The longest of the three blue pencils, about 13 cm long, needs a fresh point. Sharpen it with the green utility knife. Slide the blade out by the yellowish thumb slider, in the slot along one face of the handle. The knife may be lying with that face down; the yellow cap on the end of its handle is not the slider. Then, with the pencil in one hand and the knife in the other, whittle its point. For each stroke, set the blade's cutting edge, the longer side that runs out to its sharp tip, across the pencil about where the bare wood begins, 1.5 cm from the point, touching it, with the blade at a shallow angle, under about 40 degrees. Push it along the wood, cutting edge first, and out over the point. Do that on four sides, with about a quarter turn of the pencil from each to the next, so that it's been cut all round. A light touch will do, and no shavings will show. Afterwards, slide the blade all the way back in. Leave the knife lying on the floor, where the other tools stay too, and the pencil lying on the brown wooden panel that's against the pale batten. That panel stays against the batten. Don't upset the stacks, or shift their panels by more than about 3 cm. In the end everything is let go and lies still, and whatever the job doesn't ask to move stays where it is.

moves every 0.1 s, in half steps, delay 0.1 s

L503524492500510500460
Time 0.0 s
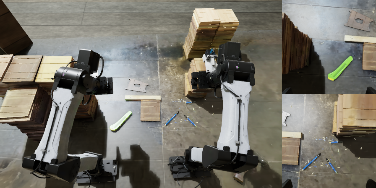C558 R569641355497587549600501504095 L456642349498589546600499507095

L507546488499518502460
L514582478499534502478
L522594479506546499500
L526604480508554499500
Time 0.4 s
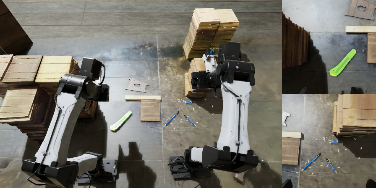C558 R569641355497587549600501504095 L456654344500591541600501498055

L528602487511558496500
L531600493514560495500
L532602495514562495500
L533602493514564495500
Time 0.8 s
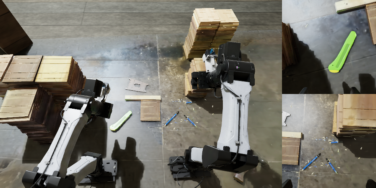C558 R569641355497587549600501504095 L458675336510593535596499473055

L533602493514564495500
L531586499515556497500
L529570502516550495500
L524538511518538494500
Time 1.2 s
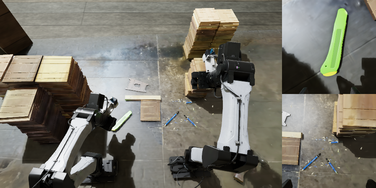C558 R569641355497587549600501504095 L461695331520594528585498448055

L519522515515528494500
L515504517512518494500
L512500514509512495500
L510498510507508495500
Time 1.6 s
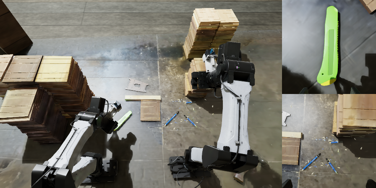C558 R569641355497587549600501504095 L463699331525592530578500437055

L508498506504504495500
L506498505504504495500
L506500502
L503500502
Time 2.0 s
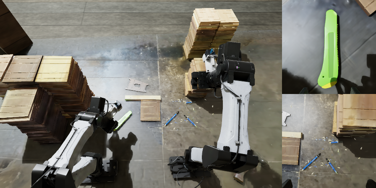C558 R569641355497587549600501504095 L463699332526592531577500436055

hold
L503496502
hold
hold
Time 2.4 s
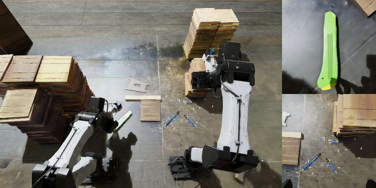C558 R569641355497587549600501504095 L464699332527591531576499435055

hold
L507506508504500498500
L513512515507500495500
L523526526511498489500
L533532536517498485500
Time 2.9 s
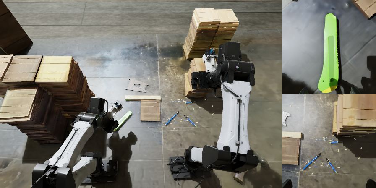C558 R569641355497587549600501504095 L464701333528590533576500435055

L541536545520498480500
L544530554526498480500
L545524563530496478500
L547520567531496476500
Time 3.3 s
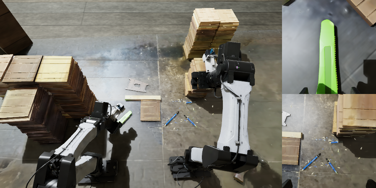C558 R569641355497587549600501504095 L469709336535586538576498435055

L544512564530496478500
L539504561529496479500
L527500549525498484500
L519500538520498488500
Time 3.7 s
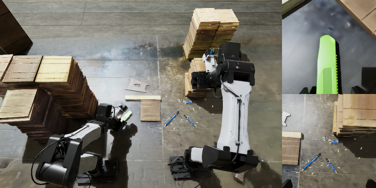C558 R569641355497587549600501504095 L474715342541579546576498435055

L513500525513498493500
L509500517509498495500
L506498512507498495500
L505500507
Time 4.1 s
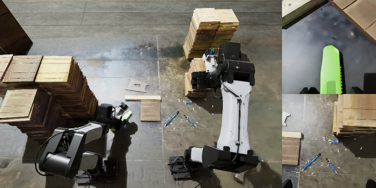C558 R569641355497587549600501504095 L475716345543575550576499435055

L505500504
L503500502
hold
hold
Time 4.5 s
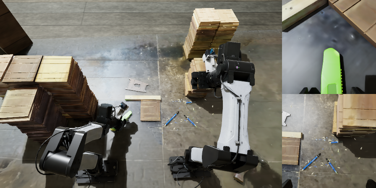C558 R569641355497587549600501504095 L476715346544574552576500435055

L503504500
hold
hold
hold
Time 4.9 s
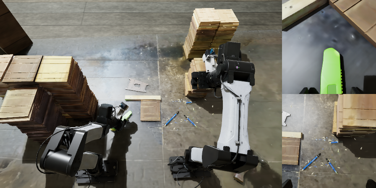C558 R569641355497587549600501504095 L476716346544574551577499436055

hold
hold
hold
R488502496503500512460 L500500500500500503460
R475502493507502523460 L500500500500500503460
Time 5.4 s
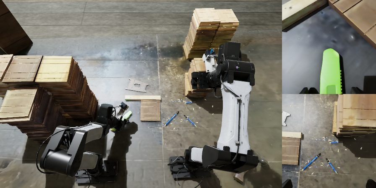C558 R568641355497587549600501504086 L476716346544573552577499436046

R451504485513504545460 L499500502499500502464
R435496480520506562460 L496500502499498502470
R422492480526506574460 L496500502499498502470
R414486483528504578473 L496500502499498502470
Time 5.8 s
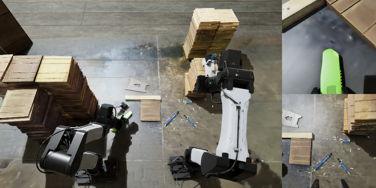C558 R563644352483584552598519501020 L477716346545573551576499435031

R410482488530504582489 L496470502
R412478492530504582500 L496440502
R415476492530504585500 L507390508495498486490
R417470493532504583500 L519358512489498471490
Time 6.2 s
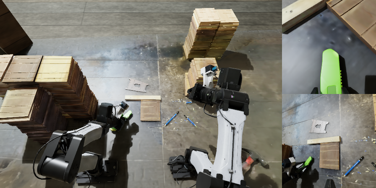C558 R552647347458566562585553500000 L477711346544573552577499436031

R418466492532502583500 L535354507474498452490
R419460493532502583500 L548366497461498436490
R418456492532502583500 L560382488454500426490
R421452494532504583500 L564384489453500420490
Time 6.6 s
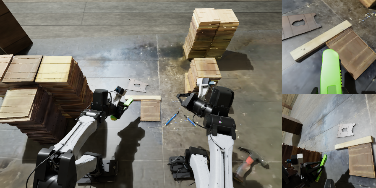C558 R540650344441539571559581504000 L481686352557564551577480439031

R424444494533506581500 L566382496454502416490
R434440499532512583500 L566374503457500416490
R436434504532518586500 L567366509461500414490
R439430506532526589500 L565356515465500414490
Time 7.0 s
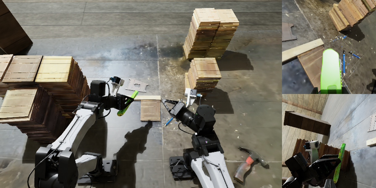C558 R523653339429509569527595514000 L489671353577549541564441451030

R447420519529528576500 L565348520469500413490
R462410536525534563500 L566340523472500412490
R491404544523534546500 L559350518478502422490
R504406531522528537500 L549366515483502431490
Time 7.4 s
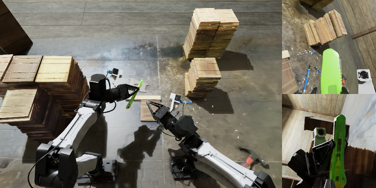C558 R507654340431491572504598517000 L498654357589523539537413468030

R516410515522518530500 L534398509489502449490
R515418507519512525500 L522422504495502461490
R512440501514506518500 L512446501498502476490
R507454501510504513500 L506466499504500485490
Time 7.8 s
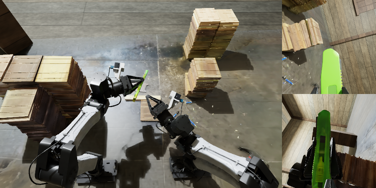C558 R507648344439480577497597523000 L503641359592504538514404476030

R503462500508502509500 L504478498505500491490
R503466500507502508500 L504484498507500495490
R501472498505500507500 L504490498505500497490
R501482498 L503492500507500498490
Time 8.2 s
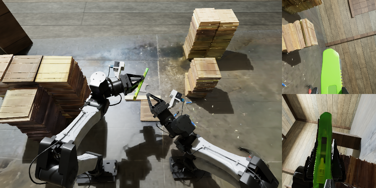C558 R508645344441476577494597526000 L503639359592501538510403477030

R501492498 L501494498
hold
hold
hold
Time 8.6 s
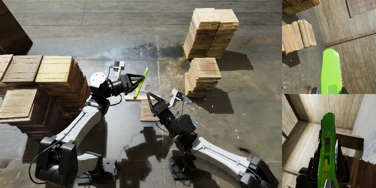C558 R508643344441474577493596527000 L504638359592499538509404475030

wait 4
R499504502
R499504502
R499504502
R499504502
R499504502
hold
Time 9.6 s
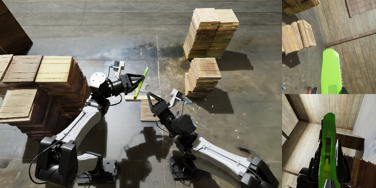C558 R508643344441474576492596527000 L504637359592499538509404474030

hold
R488492506497498498500
R479480511492494497500
R479480511492494497500
R479494507494494498500
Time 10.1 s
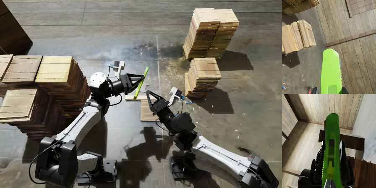C558 R507640345441475576492596526000 L504637359592499538509404474030

R482514504494494495500
R484514500495496496500
R490506497
R494498495
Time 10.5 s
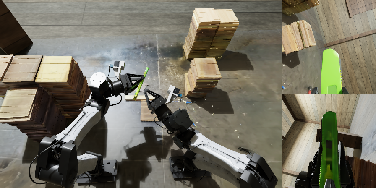C558 R505641346440479577494597522000 L504637359592499538509404474030

R497498498
R497498498
R497498498
R497498498
hold
hold
hold
R501496498
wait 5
R494496501
R487496500500502500500
R478496503
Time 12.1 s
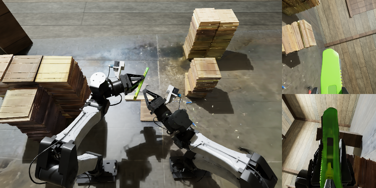C558 R503640346438479576494597522000 L504638359592499538509404474030

R475498506
R481500511
R479498507 L504500495
R486496512 L507500491500506500490
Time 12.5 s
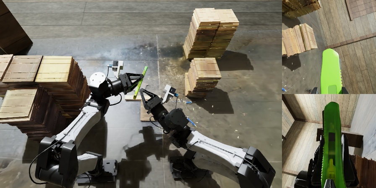C558 R501640347440479577493597521000 L502638361591499542510404475030

R494494518 L510500487500510500490
R497492523502496497500 L512500484500512500490
R496490525502494497500 L515500481500514500490
R493494522501492496500 L514500483500512500490
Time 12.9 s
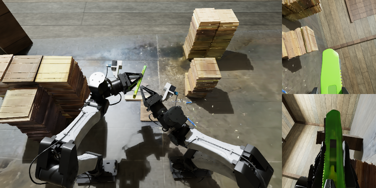C558 R501639350442478579493597522000 L502638362590499544511404475030

R491496521500490497500 L514500483500512500490
R490498520500490497500 L512500484500512500490
R488500521500488497500 L511500486500510500490
R491504521498490496500 L510500487500508500490
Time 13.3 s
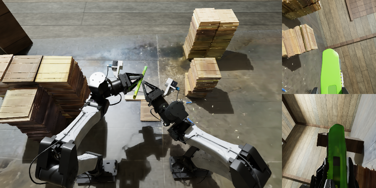C558 R503637355443478579493597523000 L502638361591499542510404475030

R491502521498490496500 L509500489500508500490
R488502516498488496500 L509500489500508500490
R488504516498490496500 L507500491500506500490
R491510498498488496500 L506500492
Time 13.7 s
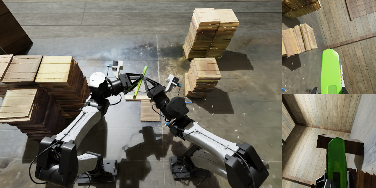C558 R505636359443478579493597523000 L502638361591499542510404475030

R497512488498490496500 L507498491500506500490
R508514476500492497500 L507498488500508500490
R519518469500494497500 L507498488500508500490
R527524468497494498500 L503500492
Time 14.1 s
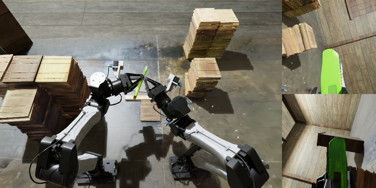C558 R506636357441477577493597523000 L503638360592499539510404474030

R531530471495496496500 L496500505
R536540477492498494500 L488498516498490499490
R535550481491498493500 L486498522498486499490
R522552492489498491500 L486498522498486499490
